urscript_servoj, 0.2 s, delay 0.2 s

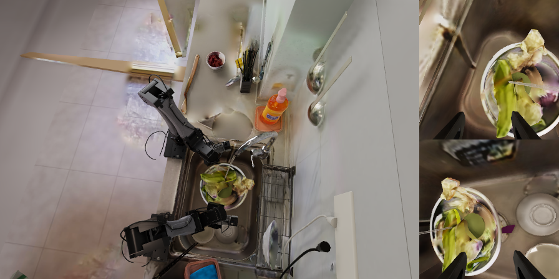R joints 26 82 20 6 -4 32, 247 -89 205, 45 31 -83, 0 -94 -35, 56. L joints -35 59 12 -17 -18 -54, 191 169 207, 51 3 -86, 35 -92 17, 56. Camera 203 -189 1428, -5 35 -94, 99 14 0
servoj([0.4553, 1.4358, 0.3551, 0.0997, -0.0690, 0.5586]) # right
rq_move(99) # right
servoj([-0.6146, 1.0366, 0.2026, -0.2925, -0.3160, -0.9432]) # left
rq_move(100) # left

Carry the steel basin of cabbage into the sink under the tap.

servoj([0.4325, 1.4333, 0.3289, 0.0371, -0.0984, 0.6329]) # right
servoj([-0.6173, 1.0490, 0.2048, -0.3019, -0.3272, -0.9700]) # left
rq_move(99) # left
